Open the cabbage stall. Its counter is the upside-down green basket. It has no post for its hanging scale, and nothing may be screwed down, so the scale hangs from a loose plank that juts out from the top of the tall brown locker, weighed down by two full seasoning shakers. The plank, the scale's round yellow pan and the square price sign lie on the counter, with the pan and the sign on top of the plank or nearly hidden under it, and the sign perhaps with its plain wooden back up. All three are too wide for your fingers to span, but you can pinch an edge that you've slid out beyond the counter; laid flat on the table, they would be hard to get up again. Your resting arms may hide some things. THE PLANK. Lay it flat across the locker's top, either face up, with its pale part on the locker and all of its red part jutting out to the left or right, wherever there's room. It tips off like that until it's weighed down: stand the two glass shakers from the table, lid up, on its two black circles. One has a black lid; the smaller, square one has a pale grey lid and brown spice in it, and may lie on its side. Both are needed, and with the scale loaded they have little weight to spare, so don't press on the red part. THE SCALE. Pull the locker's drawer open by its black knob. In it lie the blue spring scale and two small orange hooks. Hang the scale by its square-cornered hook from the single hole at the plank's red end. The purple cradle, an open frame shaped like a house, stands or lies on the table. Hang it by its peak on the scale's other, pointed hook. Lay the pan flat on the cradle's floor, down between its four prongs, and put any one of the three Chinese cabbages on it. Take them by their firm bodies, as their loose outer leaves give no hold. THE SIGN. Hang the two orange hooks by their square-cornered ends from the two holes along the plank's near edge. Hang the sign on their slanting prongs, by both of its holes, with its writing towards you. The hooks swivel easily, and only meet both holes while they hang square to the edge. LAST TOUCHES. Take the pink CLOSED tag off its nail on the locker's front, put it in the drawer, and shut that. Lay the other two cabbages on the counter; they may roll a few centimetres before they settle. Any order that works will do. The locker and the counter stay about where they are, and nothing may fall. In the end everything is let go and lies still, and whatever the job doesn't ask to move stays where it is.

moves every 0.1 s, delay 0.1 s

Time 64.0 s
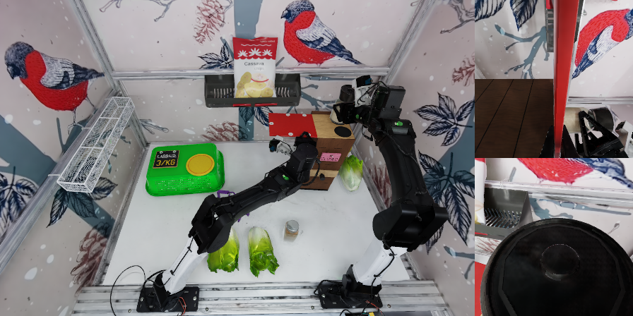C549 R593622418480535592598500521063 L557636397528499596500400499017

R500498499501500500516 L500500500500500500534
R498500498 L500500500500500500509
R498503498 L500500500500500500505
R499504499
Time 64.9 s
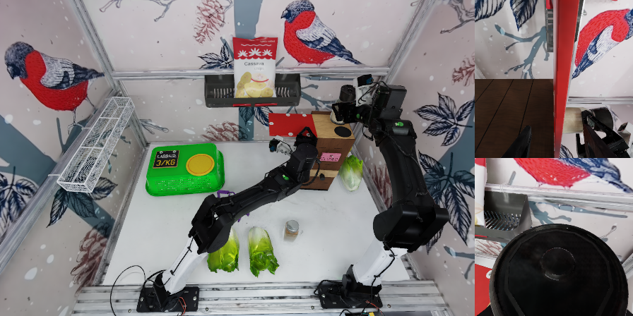C549 R593621418481534592598500520078 L557636397528499596500400499051

R505490466497498500500 L498501497500500499500
R504484455497496498500 L495502488
R501483451498494497500 L492500479
R497491464497494497500 L492493479502499497500
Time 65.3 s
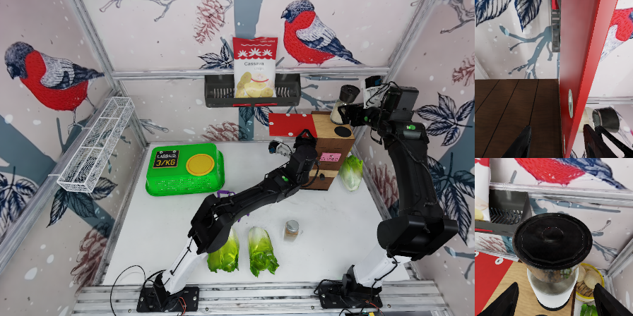C549 R596615406482535592598499520078 L556641396528503596503400502051

R492510468494490495500 L493486475503499496500
R488526469491487493500 L492487473502499496500
R488533470490486492500 L490494474
R485532468491484491500 L492494483
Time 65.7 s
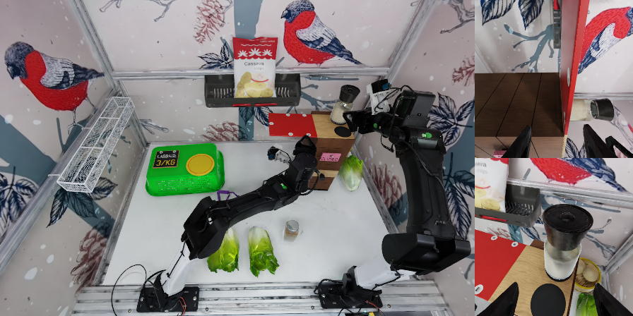C549 R594618396477540589596495527078 L555639387529502596503400501051

R482530467493482491500 L495493492502499498500
R481532466493481492500 L496495498
R481535466493481493500 L496497499
R481535467493480494500 L496498499
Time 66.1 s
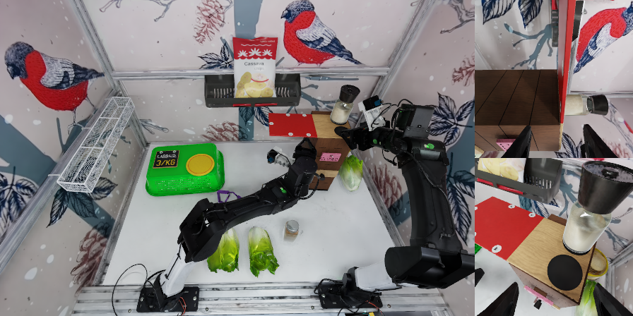C549 R590626386468548582591490541078 L555638385530501596501400500051

R480536467494480494500 L496497499
R484525476496484496500 L496497499
R484526477496484497500 L497495499
R483528476497482498500 L498496499
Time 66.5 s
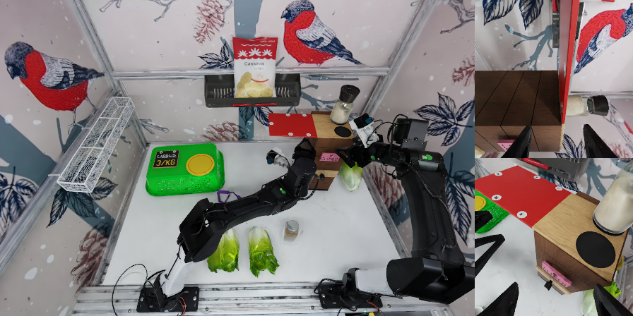C549 R586635378460553575583487554078 L554638385529500596501400500051

R482536472495480499500 L499498499
R480539471495480500500
R479538472497479501500 L501503500
R478537471498479502500 L501502500
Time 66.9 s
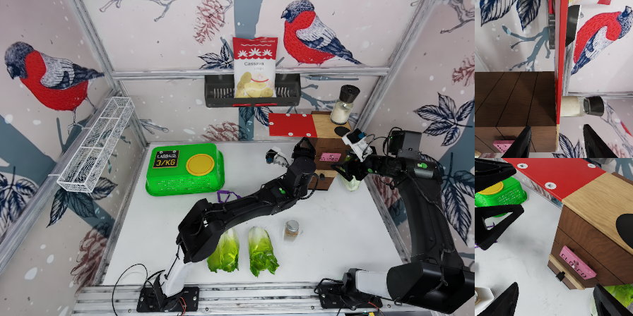C549 R582647370450558565573488567078 L554637385528499596500400499051

R483523479499484502500 L501502500
R484522480500484503500 L501502500
R483524478501483504500 L501502500
R481533473500482505500 L501502500
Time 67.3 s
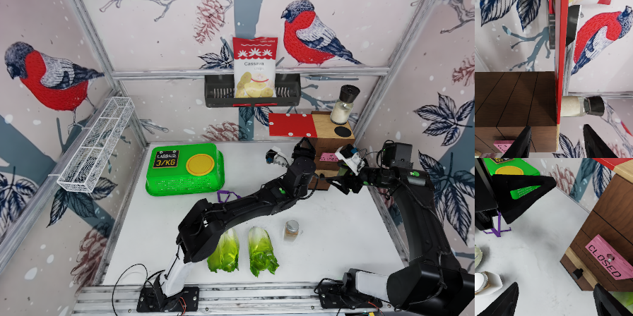C549 R578658363441559555562490578079 L554637385528499596500400499051

R484522480500485505500 L501502500
R484520481502486506500 L501502500
R483521479503485507500 L501502500
R481531473502484508500
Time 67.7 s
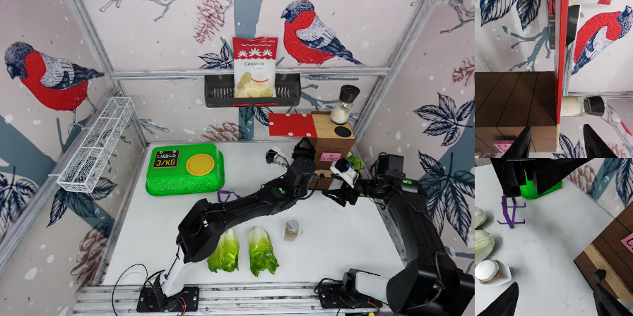C549 R575666358435558549554491583079 L554637385528499596500400499051

R484520480502487507500
R485518481504487507500 L501502500
R484519481505487508500
R482528475504486510500
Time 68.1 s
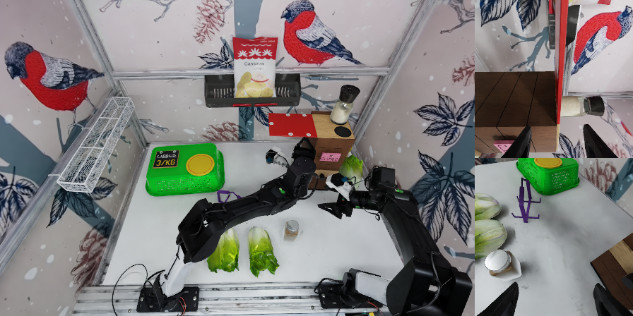C549 R571676352428555542545492589079 L554637385528499596500400499051

R485519481503489509500
R486517482504490509500
R486518482504490510500
R484527476502490511500
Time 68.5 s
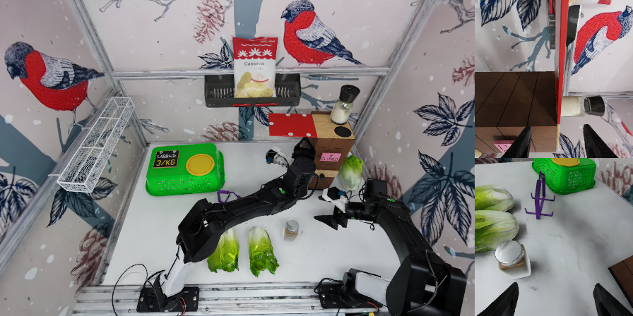C549 R568687345421550535536491593079 L554637385528499596501400499051

R486520480501492510500
R487516482500493511500
R489513485499494511500
R489513484497495511500
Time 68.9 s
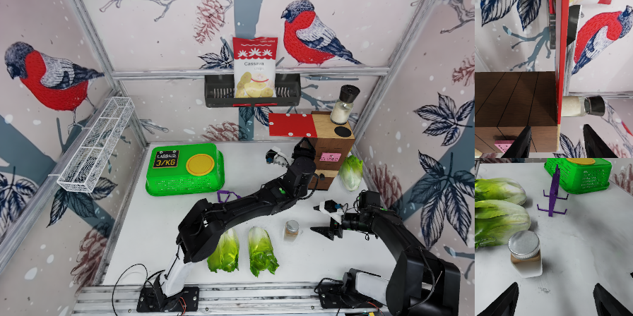C549 R565693341417547532532492595079 L554637385528500596501400499051

R490511484497496510500
R491507486498497509500
R492505488497497509500
R493504490497498509500
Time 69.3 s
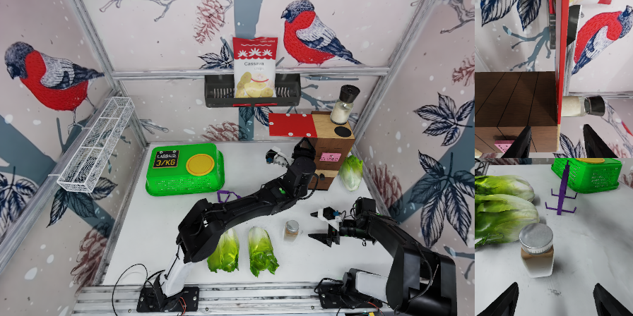C549 R563698337415545529529493595079 L554637385528500596501400499051

R493503490496498509500
R493502490496498508500
R493500491496498508500
R493500491496499508500
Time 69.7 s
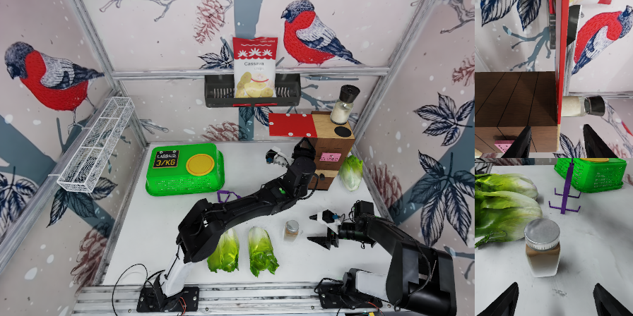C549 R563701336414543528528494596079 L554637385528500596501400499051

R493500490496499508500
R494499491495499508500
R494496493496499508500
R495495494496499508500
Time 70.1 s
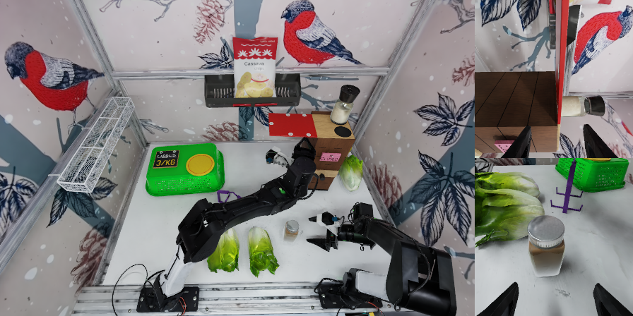C549 R562702335414543528528494596079 L554637385528500596501400499051

R495495494496499507500
R495495494495499507500
R495495494495499507500
R496496494495499506500
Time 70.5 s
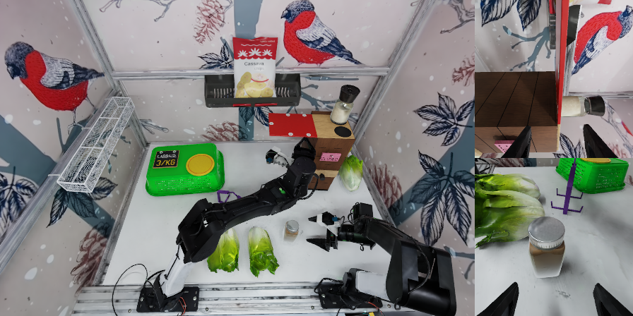C549 R562701335413541527527496596079 L554637385528500596501400499051

R497496496497500505500
R498497498498500503500
R499498500
hold
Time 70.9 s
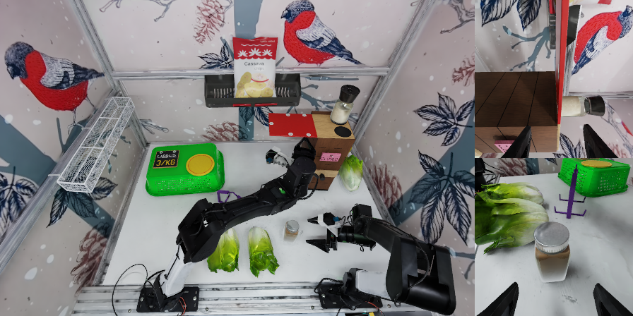C549 R561701333411538525527500596079 L554637385528500596501400499051

hold
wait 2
R492501513502503499500
R483502525504506499500
R485502523504506499500
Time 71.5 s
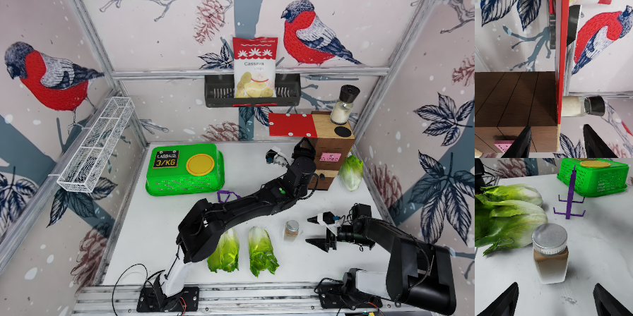C549 R557701335410537525527500596079 L554637385528500596501400499051

R484504522504506499500
R484505521504506498500
R483506514504504498500
R487506512504504497500
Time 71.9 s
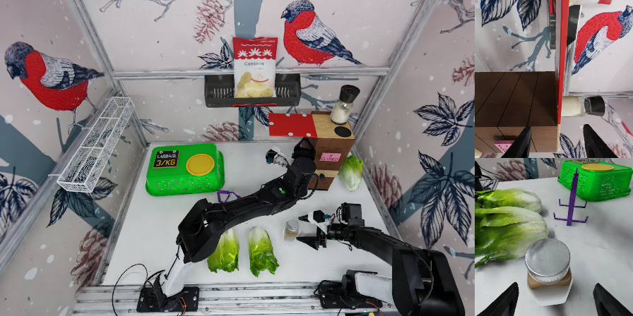C549 R551703336410536524526501596079 L554637385528500596501400499051

R490506512504504497500
R491508509503503497500
R493509507502503497500
R495507507503503497500
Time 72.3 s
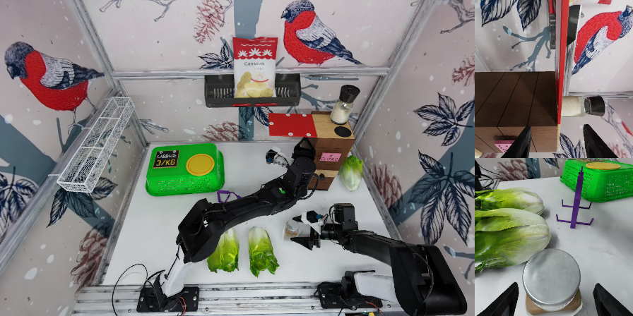C549 R547704337410536523526502597079 L554637385528500596501400499051

R496507506503503497500
R496507504503503497500
R496508503502503497500
R496507504502502497500
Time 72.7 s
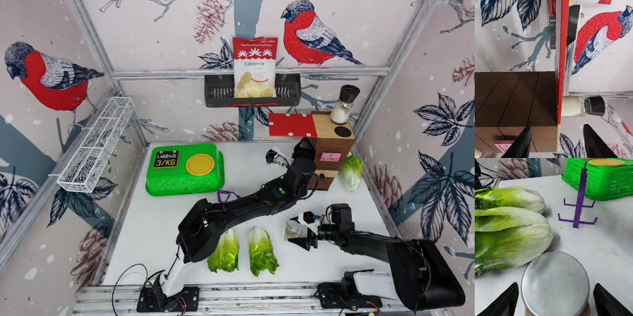C549 R545706336410537522525503597079 L554637385528500596501400499051

R498505506503503497500
R500503506504503497500
R501501507504503498500
R501502506504503498500
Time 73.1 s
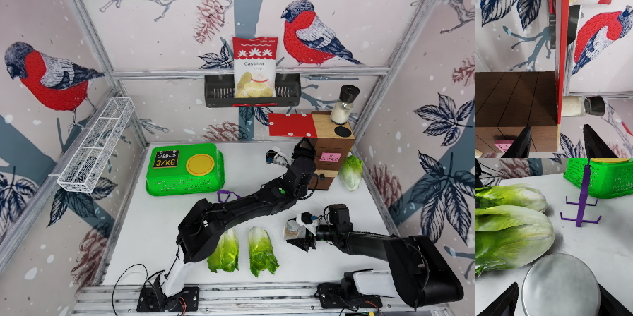C549 R544707336410537521524504597079 L554637385528500596501400499051

R501502506504503498500
R502502505504503498500
R502502504503503498500
R501501503502502498500
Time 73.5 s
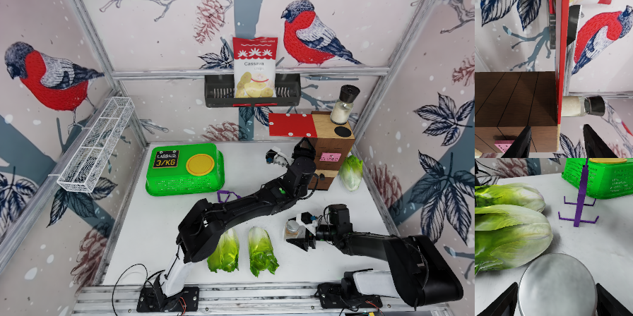C549 R545707337410537524526502597079 L554637385528500596501400499051

R500500503
hold
hold
hold
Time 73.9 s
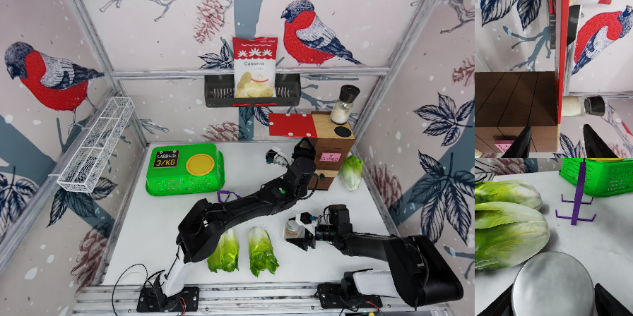C549 R545707337411539525527500596079 L554637385528500596501400499051

hold
hold
R500499500501500500460 L485500501500498499500
R500499500500500500460 L470500502500497499500
R500499500500500500460 L459500503499496499500
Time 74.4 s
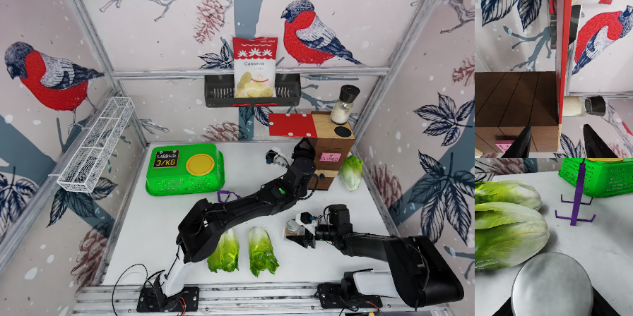C549 R545707337411538526528500596049 L553642385528502596503400501051

R500500499500500501460 L464485501501496497500
R500500499500499501460 L473469502504497493500
R500500497498499500460 L484468499504498492500
R500500494495499500490 L489477498503499494500
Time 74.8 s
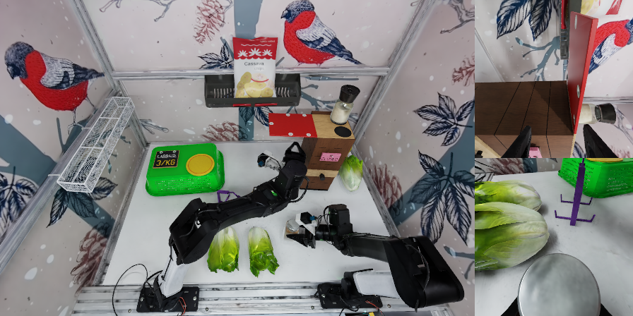C549 R545707337411539526528500596049 L546642385526503597504400502051

R500487493494499501490 L490483499502499496500
R499475493494498501490 L490483499502499496500
R501462499496501501490 L490484499502499496500
R503454504497503500490 L492487500502499497500
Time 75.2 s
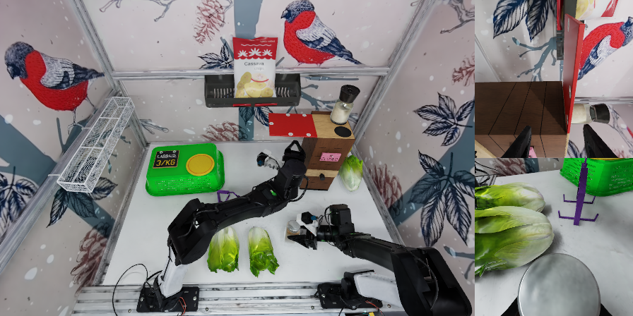C549 R545702336412540524528502596049 L545639385526501597502400501051

R503467503496503500490 L495493501
R508471508494507498490 L498501502
R512473512494511497490 L500505501
R516466518496514496490 L501505501
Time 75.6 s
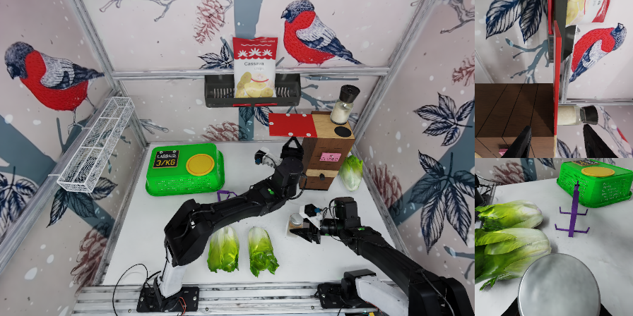C549 R547691338414542529534504594049 L544637385525499597500400499051

R518458523500516496490 L501504501
R520459525500517496490 L501503501
R521460526499518496490 L501503501
R516471519499513497490 L501503501
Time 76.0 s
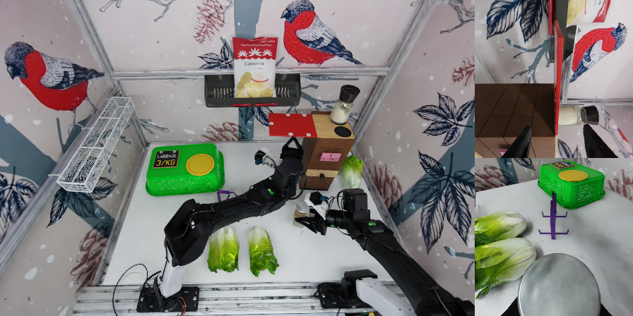C549 R552680344421546541547503588049 L544637385525499597500400499051

R516469519500513497490 L501503501
R518466520501514497490 L501503501
R521457525502517497490 L501503500
R518461522503514498490 L501503500
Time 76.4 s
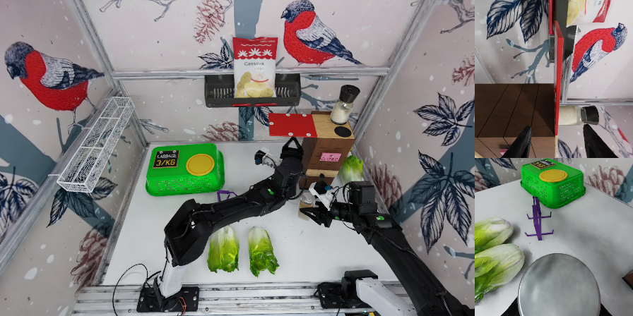C549 R556672349429549550559502581049 L544637385525499597500400499051

R518463522503514498490 L501503500
R520465522502515499490 L501502500
R523459526502517498490 L501503500
R520462523504515499490 L501503500
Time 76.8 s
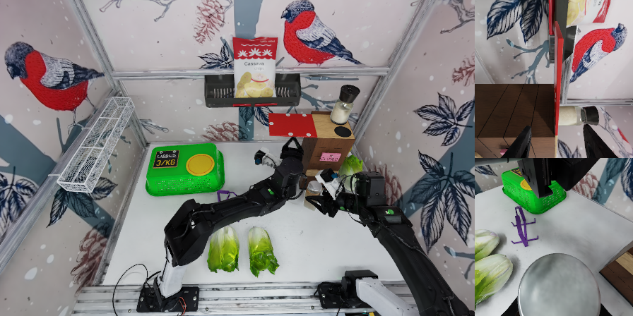C549 R562662355439551561570500571049 L543637385525499597500400499051

R520460524504515499490 L501502500
R521461524504516499490 L501502500
R524456527504518499490 L501502500
R521460523505515499490 L501502500
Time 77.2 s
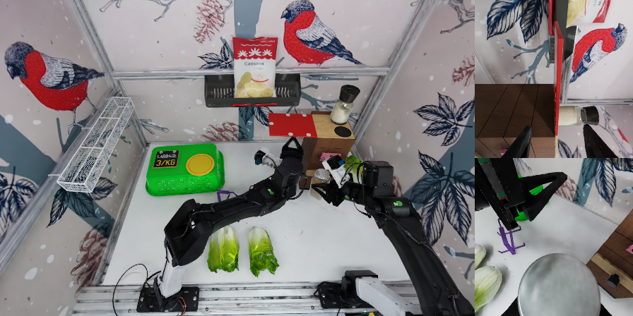C549 R566654360447551567578499562049 L543637385525499597500400499051

R522459523505515500490 L501502500
R523459524505516500490 L501502501
R525454527506518500490 L501502500
R521460522507515500490
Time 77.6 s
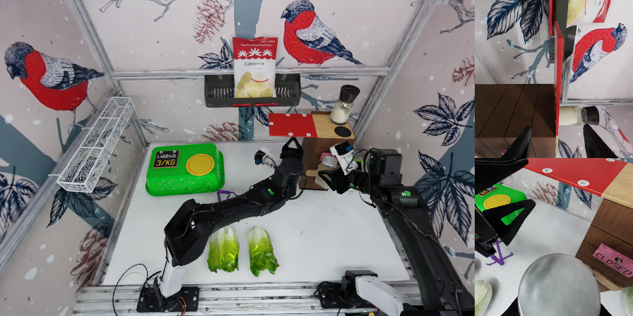C549 R571645366457551574586499551049 L543637385525499597500400499051

R522458521507515500490
R524457522506516500490
R527451526507518501490
R523457522508515500490
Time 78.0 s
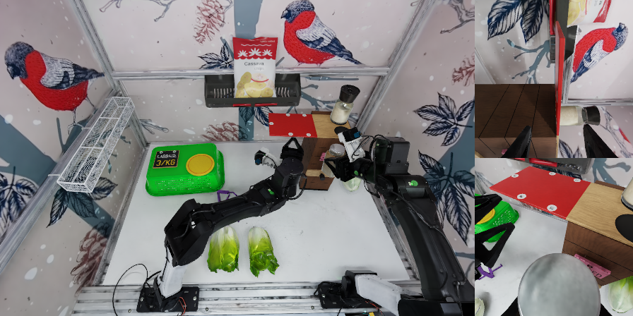C549 R577634372468549581593498538049 L544637385525500597500400500051

R523458520508516501490
R524457521508517501490
R527451526509518502490
R523456522510515501490
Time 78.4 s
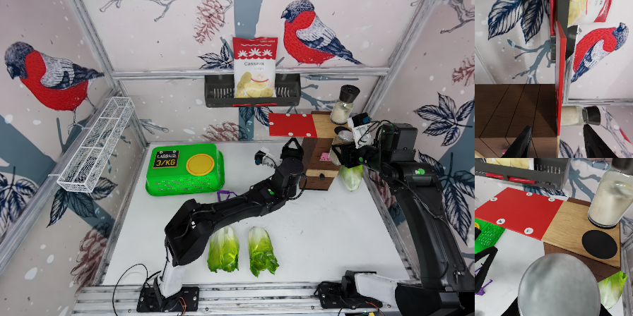C549 R581626377478547585596498526049 L544637385525500597500400500051

R523457523510515501490
R525457525511516502490
R527452531513517502490
R523459525512514501490
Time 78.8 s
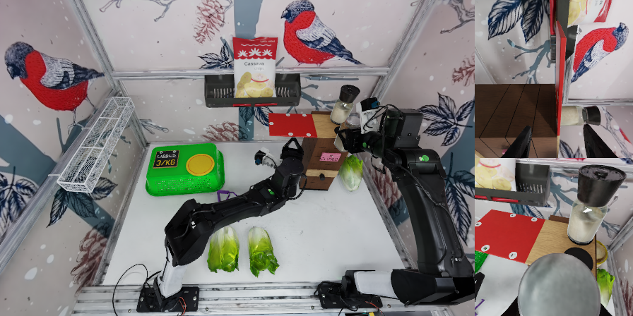C549 R586618385488543589599499513049 L544637385525500597500400500051

R522461529513513501490
R522460534514513501490
R519462530514511501490
R515470531514508500490
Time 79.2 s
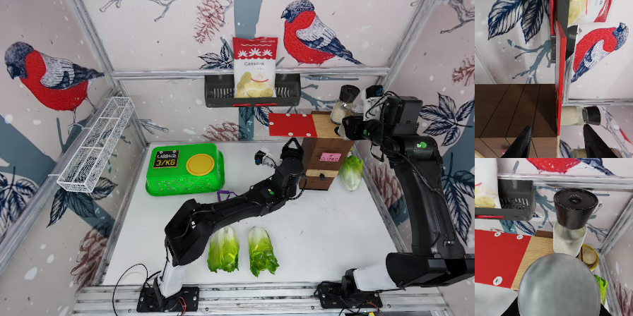C549 R590614392495541591600500506049 L544637385525500597500400500051

R510477529513505500490
R508481528513504500490
R507486527513503499490
R507490519512503499490
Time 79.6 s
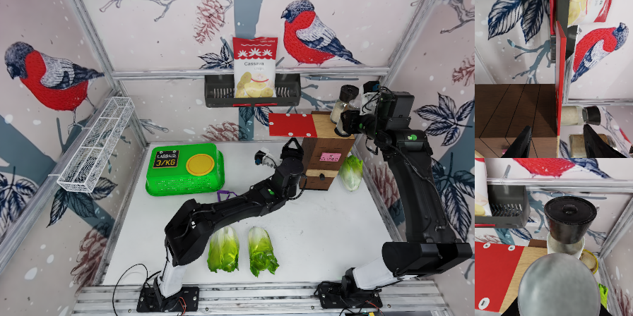C549 R590617399496539592600501504049 L544637385525500597500400500051

R507494513510503499490
R507494509509503499490
R507488505509503499490
R507485503509503499490
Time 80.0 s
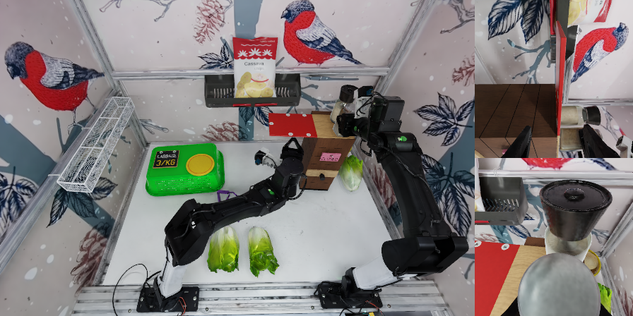C549 R590622401496540592600501504049 L544637385525500597500400500051

R507487502508503499490
R507490502506503499490
R507493502504503499490
R507496502503503499490
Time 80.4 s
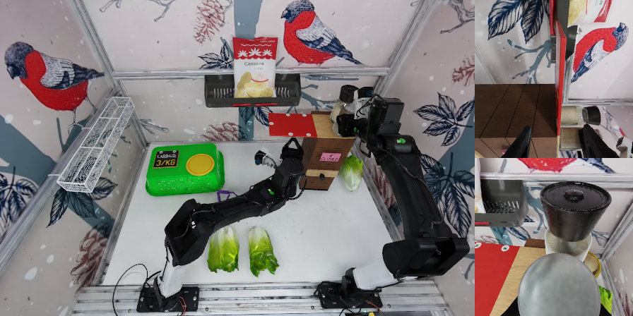C549 R590622401496539592600500504049 L544637385525500597500400500051

R507499502501503499490
R507499502501503499490
R507499502501503499490
R507499502501503499490
R507499502501503499490
R507499502501503499490
R507499502501503499490
R507499502501503499490
R507499502501503499490
R506499502501503500490
R504499502
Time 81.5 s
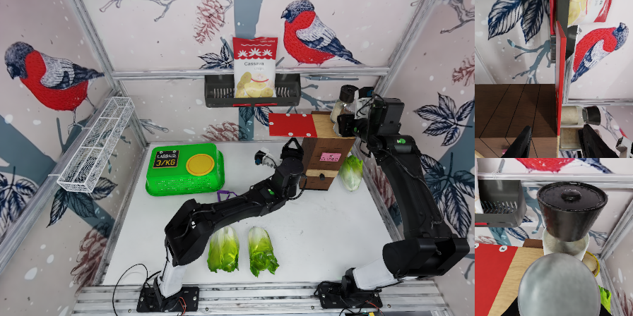C549 R591622401498538592600500502049 L544637385525500597500400500051

R502499502
R501499501
hold
hold
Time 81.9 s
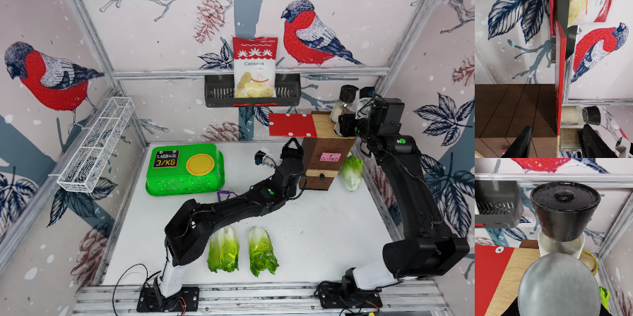C549 R592622401499538592600500501049 L544637385525500597500400500051

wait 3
R499499501
hold
hold
R499499501501499500514
R499499501501499500513
R499499501501499500512
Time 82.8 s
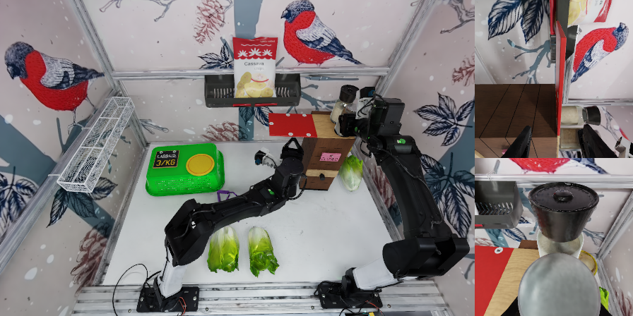C549 R592622402499537593600500501061 L544637385525500597500400500051

R498501499
R497504499
R497504498
R498504494497499500500
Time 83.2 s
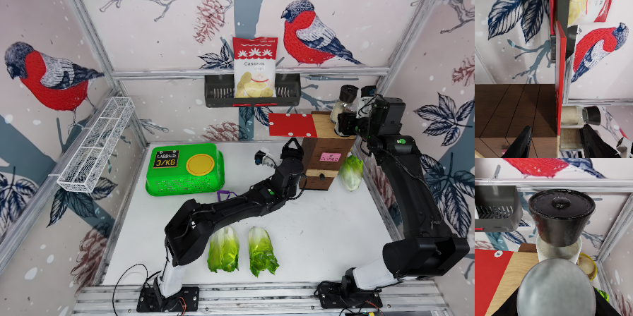C549 R592621402500536593600500500061 L544637385525500597500400500051

R499504491496499500500
R500498479496499500500
R500490467496499500500
R502477458500501499500
